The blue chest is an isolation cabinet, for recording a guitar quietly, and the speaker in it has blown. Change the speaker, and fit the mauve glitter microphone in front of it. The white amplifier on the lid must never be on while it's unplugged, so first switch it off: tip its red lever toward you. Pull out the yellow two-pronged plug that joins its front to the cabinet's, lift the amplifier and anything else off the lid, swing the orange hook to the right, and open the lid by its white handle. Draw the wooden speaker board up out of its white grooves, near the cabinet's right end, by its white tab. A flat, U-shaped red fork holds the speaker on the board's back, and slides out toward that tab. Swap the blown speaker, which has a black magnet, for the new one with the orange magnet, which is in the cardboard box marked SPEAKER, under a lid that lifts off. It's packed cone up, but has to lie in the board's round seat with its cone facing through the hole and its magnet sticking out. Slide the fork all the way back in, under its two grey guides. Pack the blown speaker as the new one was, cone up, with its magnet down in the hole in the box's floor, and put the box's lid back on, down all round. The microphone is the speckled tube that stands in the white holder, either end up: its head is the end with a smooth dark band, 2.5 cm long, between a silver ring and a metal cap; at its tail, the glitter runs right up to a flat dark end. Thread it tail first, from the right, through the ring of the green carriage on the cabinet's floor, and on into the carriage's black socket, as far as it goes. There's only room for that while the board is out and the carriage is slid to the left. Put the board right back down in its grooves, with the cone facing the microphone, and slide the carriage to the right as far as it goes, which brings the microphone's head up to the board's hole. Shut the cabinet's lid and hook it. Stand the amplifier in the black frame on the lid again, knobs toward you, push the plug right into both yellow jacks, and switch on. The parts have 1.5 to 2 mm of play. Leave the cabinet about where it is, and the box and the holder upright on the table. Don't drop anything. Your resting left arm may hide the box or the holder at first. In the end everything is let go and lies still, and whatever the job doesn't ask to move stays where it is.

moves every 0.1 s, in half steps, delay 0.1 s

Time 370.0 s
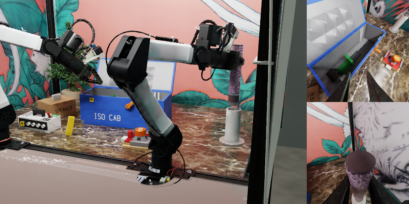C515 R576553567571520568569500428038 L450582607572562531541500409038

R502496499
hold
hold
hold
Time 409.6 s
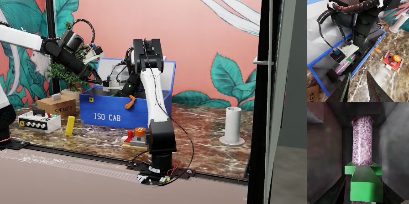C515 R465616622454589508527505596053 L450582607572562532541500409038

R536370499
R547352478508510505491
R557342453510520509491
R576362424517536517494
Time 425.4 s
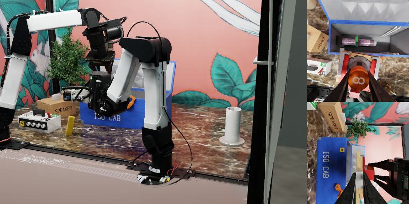C515 R447583587481498598498400498015 L455575600510591540597500476042

L500500500500500500526
L500500500500500500523
R501494497
R499492498
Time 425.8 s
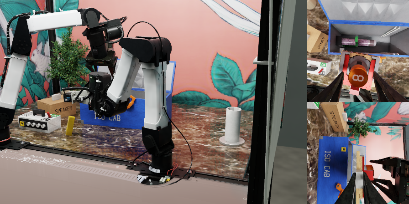C515 R447585587481500598496400499015 L455574600510591541597500476067

R499490498
R499490498
R499490498
R499490498
R499490498
R500492500
R500494500
R500494500
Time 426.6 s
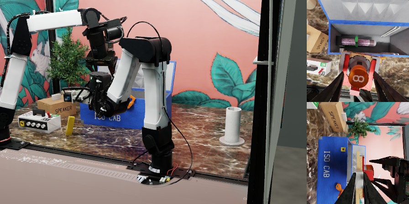C515 R447584587481499598497400498015 L455574600510591541597500476067

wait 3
L495470487502500493500
L492440473504500488500
L491430471505500485500
L489426476507498485500
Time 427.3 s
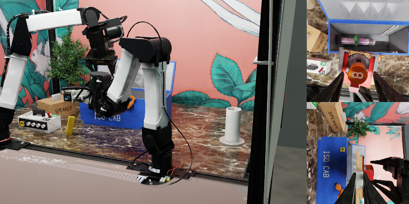C515 R447584587481498598498400498015 L456571596513590540596498474067

L484446491505496490500
L483466500504494494500
R514490486495508510490 L484478504503496497500
R525482471489516521490 L487480505505496496500
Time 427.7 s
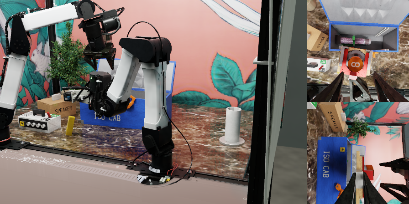C515 R447583587481498598498400498015 L455567595516590541596495474067

R546472457483526534490 L484484515504508492493
R561476451475534541490 L481486524501520487493
R578490469468540544490 L479492534502540482485
R593490486464546548490 L478504545503556480489
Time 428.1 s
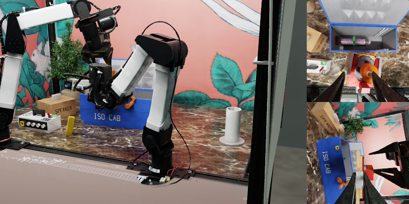C515 R453575579489503599520402505015 L452565597522589541594491468056

R600484511464552552490 L492518541511570477484
R601488524461554555490 L513518534520580469489
R606500537457554555490 L530522527533586462495
R609510540452550554490 L540526526544590458500
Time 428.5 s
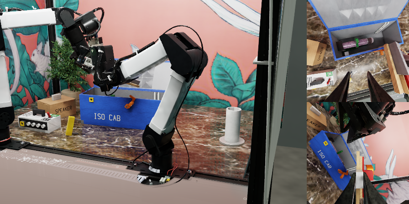C515 R467565583510516598555417508015 L443574603537586535581488442040

R611512539450548555490 L543534524557592457500
R606510537451544557490 L550534524567592456500
R595514537450542560490 L554502518555570460500
R588518535448540560490 L557466515542548465500
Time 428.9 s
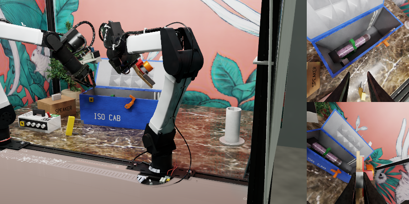C515 R484558592524534591578437503015 L441588605555577532557494418040

R577522535447538563490 L556438513530530467500
R566522533449538564490 L540448509521518475500
R549524539453536563490 L523462504513512482500
R537526548453534558490 L518470502510508486500
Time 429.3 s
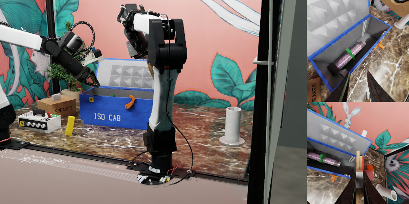C515 R499553603526560576595470491015 L447585607567567533544500410040

R518534553455532556490 L511478502507506489500
R505540554457532555490 L507488502504504492500
R497558531462526542490
R496574508466518528490
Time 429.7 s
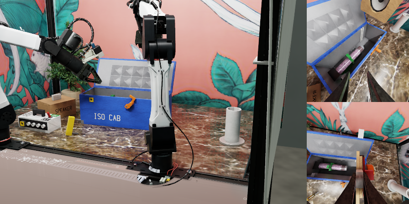C515 R502553617517574565598496479015 L449581607571562533541500409040

R501568485471512515490
R504546482479508506490
R508536486484506502490
R508534488485506499490
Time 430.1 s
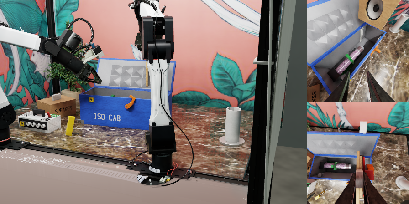C515 R500557617514579560597501476015 L449582607572562532541500409040

R508534488485506499490
R510534488484504497490
R509532490486504497490
R508526493489502498490
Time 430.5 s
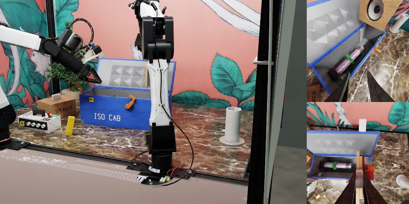C515 R501559616514580558597501475015 L449582607572562532541500409040

R505518496493502498490
R504506499
hold
hold
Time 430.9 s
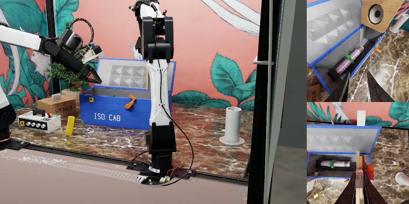C515 R501562615515583554597500474015 L449582607572562532541500409040

hold
hold
R501496502
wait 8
R501506502
R503514501
R504522500502502499490
R506522498
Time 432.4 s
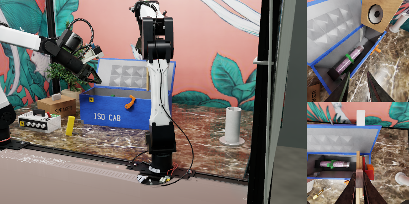C515 R502565615515584553597499474015 L449582607571562532541500409040

R507510497
R507496497509502501490
R507492497511502500490
R508490493511502500490
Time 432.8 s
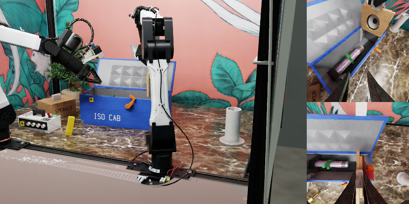C515 R502570616516585551596497473015 L449582607571562532541500409040

R506484493511502500490
R507484495509502501490
R507482495506502500490
R507482495506502500490
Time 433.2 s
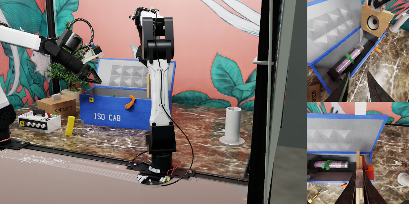C515 R502570615516584552596498473015 L449582607571562532541500409040

R507482495506502500490
R507482495506502500490
R505484496506502500490
R504486494
R500492496
hold
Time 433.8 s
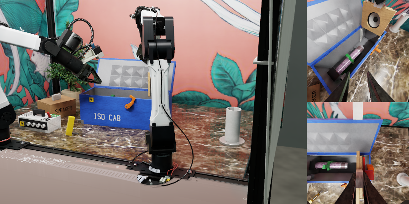C515 R503567615517582555596498472015 L449582607571562532541500409040

R498506501
R498506501
R498506501
R498504501
R498504501
R498504501
R498504501
R498504501
R498504501
R498504501
R498504501
R498504501
R498504501
R498504501
R498504501
R498508501
R498512501
R498518501
R496516501
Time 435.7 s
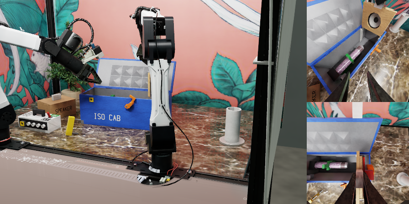C515 R503570614517583553596498472015 L449582607571562532541500409040

R497510503501500504490
R497504503
R497506503
R497510503
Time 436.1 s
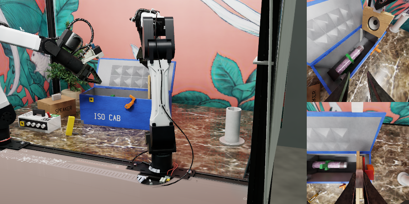C515 R503572615517583553596498472015 L449582607571562532541500409040

R498512501
R499508498
R499506498
R499502498
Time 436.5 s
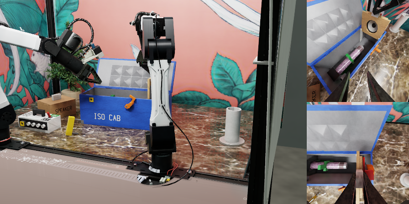C515 R503575615517584552596498472015 L449582607571562532541500409040

R499496496
R499488496
R499484496
R499482496
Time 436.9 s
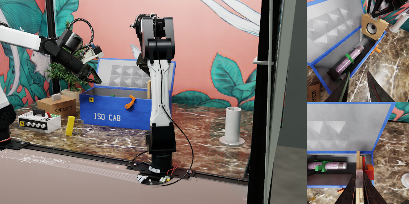C515 R503577615517584552596498472015 L449582607571562532541500409040

R499482496505498502490
R499482496
R499482496
R499484496
R497490499
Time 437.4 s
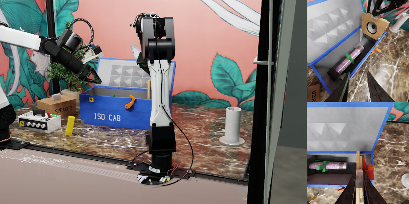C515 R503576615516583553596499472015 L449582607571562532541500409040

hold
hold
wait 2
R498520501
R500536500
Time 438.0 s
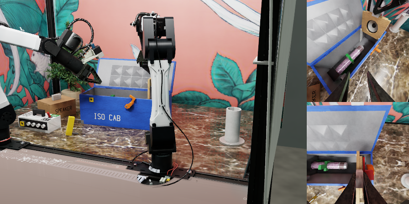C515 R503575615516583554596499472015 L449582607571562532541500409040

R500552500
R498554501
R498552501
R500550500
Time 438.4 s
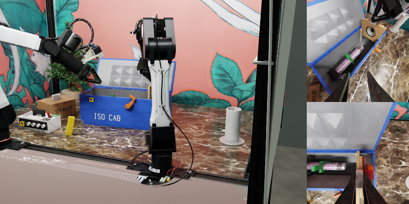C515 R503584615516583553596499472015 L449582607571562532541500409040

R500548500
R500548500
R498544501
R498540501
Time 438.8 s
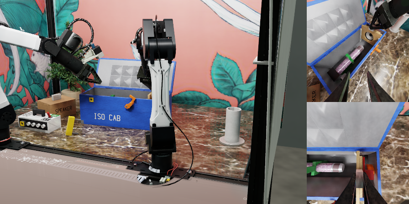C515 R503591614516583553596500472015 L449582607571562532541500409040

R500526500
R500524500
R500526500
R500528500
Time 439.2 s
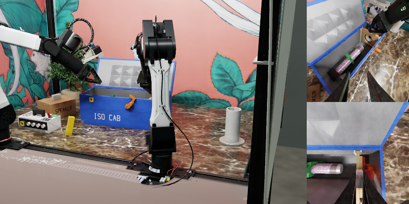C515 R503596614515583554596500472015 L449582607571562532541500409040

R500526500
R498526501
R498526501
R498528501
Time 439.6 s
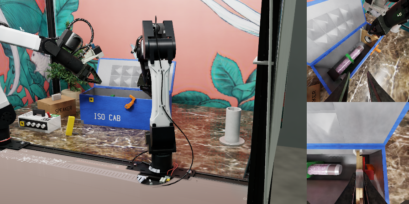C515 R503599614515582555596500472015 L449582607571562532541500409040

R500526500
R498522501
R498518501
R498518501
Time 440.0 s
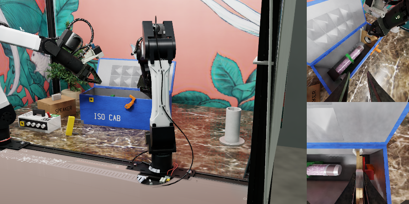C515 R503600614515582555596501472015 L449582607571562532541500409040

R498518501
R500518500
R500516500
R500516500
R500514500
R500514500
R500512500
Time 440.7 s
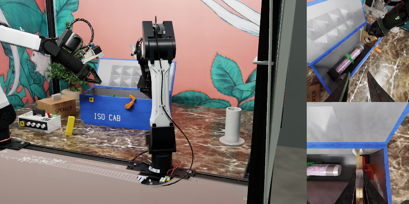C515 R503600614515582555596501472015 L449582607571562532541500409040

R499512498
R499512498
R501510497497500499529
R501510497497500499529
R501510497497500499522
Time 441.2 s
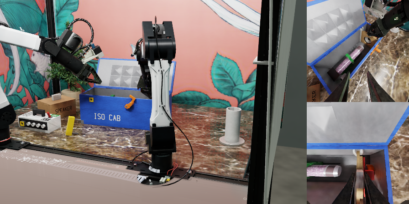C515 R503601615515582556596501472031 L449582607571562532541500409040

R501502491
R503496490
R503496490
R503496490
R501496491
R501496491
R501496491
R502496493
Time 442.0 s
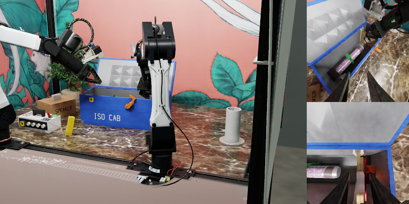C515 R503602615516582555596500473042 L449582607571562532541500409040

R502496495
R501496497
R500496500
R501496502
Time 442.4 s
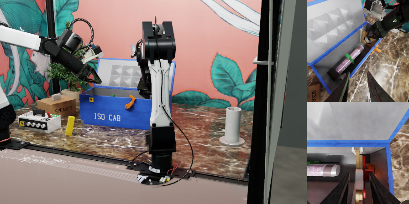C515 R503602614516583553596499473042 L449582607571562532541500409040

R501496504
R501496504
R500496504
R500496504
R500496504
R501496504
R500498504
R500498504
R500498504
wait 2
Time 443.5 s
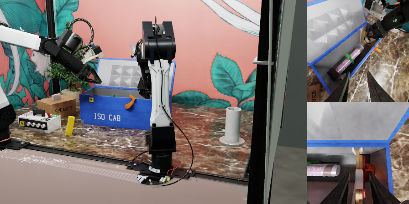C515 R503602614516583554596500473042 L449582607571562532541500409040

hold
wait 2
R498470488 L504504526481470511500
R493438477 L507508553463442520500
R493426475 L524516564454416530500
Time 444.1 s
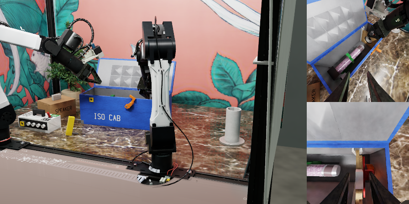C515 R503600613516583554596499472042 L449581611566566535550496413040

R490424478 L527534556451404535500
R527422505510490505507 L526556541459396539500
R568418528519480510507 L519566540469392542500
R598400551533466507507 L503576535482410537500
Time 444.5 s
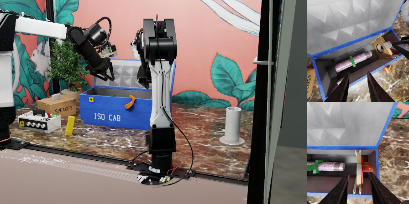C515 R507587613514580559597503474048 L461584620538582542583490445040

R604382568548456503500 L490580531492430531500
R585368579560442490500 L472560517498456522500
R573362586567432479500 L476530511501474515500
R536394568552444480500 L485508506503486507500
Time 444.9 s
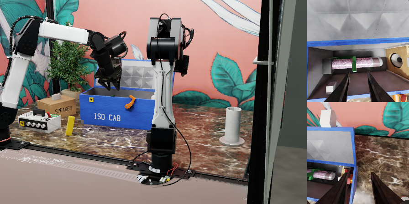C515 R529571622506564577599505489051 L461594623518587546595497469040

R503438548534458487500 L491502504503492507500
R477482530513470495500 L494504502501494508500
R474500521504478500500 L494504502501496508500
R481502518503486501500 L494506502500498506500
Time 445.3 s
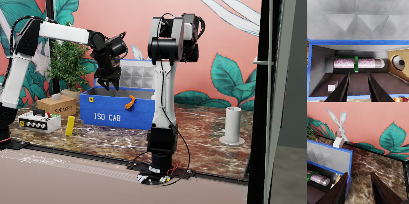C515 R532563625499553585600499501051 L460593623516587547596497472040

R485500516503490501500 L494512500500498506500
R488500513503492501500 L497510499
R491498510503494501500 L499508498
R495498504 L499504498
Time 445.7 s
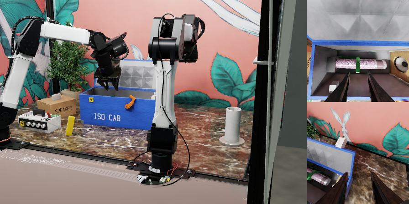C515 R530564627495552585600500507051 L459595624513587547596500474040

R499496503
hold
hold
hold
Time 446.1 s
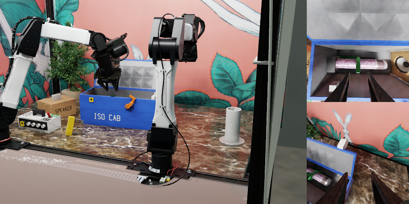C515 R530563628494551586600500507051 L459595624512587547596501474040

R502504499
R502504499
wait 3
L504520500
L508540504
L509552507
L513552512
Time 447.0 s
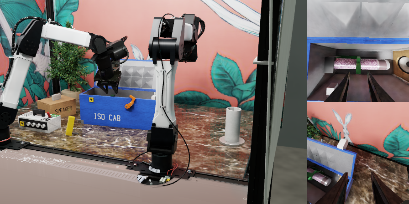C515 R530563628494551586600500507051 L459598623512587547596501473040

L530538510
L540528504
L546516498
L554502495
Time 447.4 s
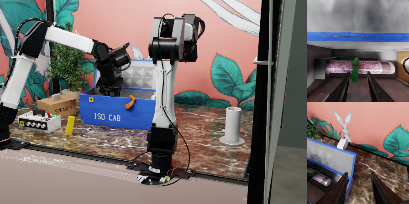C515 R530563628494551586600500507051 L462605624512588547596502473040

L553494493
L555494492
L553494493
L550496492
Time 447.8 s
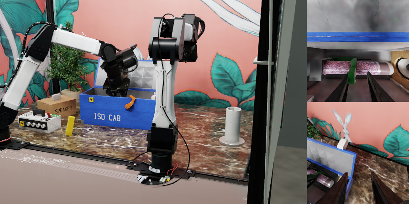C515 R530563628494551586600500507051 L469605622512588547596502473040

L547496493
L543496495
L531496497
L527496498
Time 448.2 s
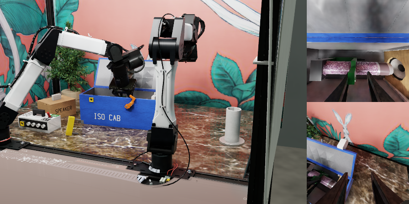C515 R530563628494551586600500507051 L475605620512587547596501473040

L525498497
L528498496
L530500495
L530500495
